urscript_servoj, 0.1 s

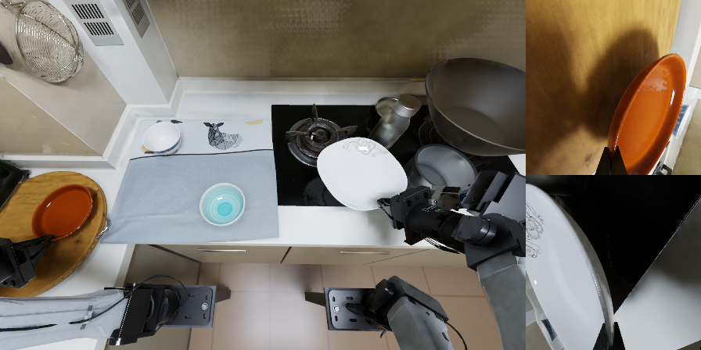R joints -32 48 29 -44 -32 42, 212 -257 103, 61 25 -76, -68 -32 -65, 3. L joints 89 105 61 -51 46 4, 130 520 62, 72 -7 -69, 69 -4 72, 3. Camera 39 10 554, 48 2 -88, 1 -100 -1
servoj([-0.5539, 0.8459, 0.5134, -0.7656, -0.5613, 0.7276]) # right
rq_move(246) # right
servoj([1.5474, 1.8270, 1.0702, -0.8815, 0.8070, 0.0719]) # left
rq_move(246) # left

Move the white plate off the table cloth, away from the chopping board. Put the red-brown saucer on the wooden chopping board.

servoj([-0.7455, 0.9129, 0.4651, -0.8248, -0.7092, 0.4578]) # right
rq_move(255) # right
servoj([1.5722, 1.8839, 1.1235, -0.8370, 0.8161, 0.0206]) # left
rq_move(255) # left
